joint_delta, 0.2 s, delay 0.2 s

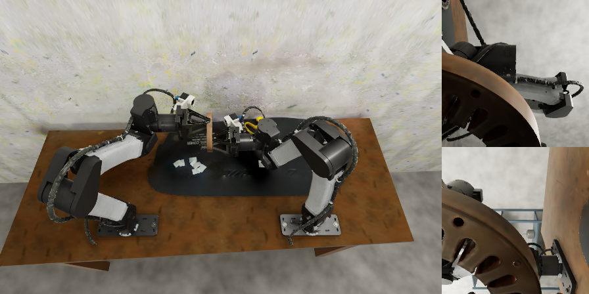R joints 34 106 33 72 -56 89, 243 24 153, -1 100 -1, 0 -1 -100, 52. L joints -22 81 38 42 68 -91, 251 41 253, 0 -100 -1, 3 -1 100, 29. Camera -195 11 894, 49 -2 -87, -1 -100 2

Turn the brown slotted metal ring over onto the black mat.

R499510509497503504499 L500500498500500500471
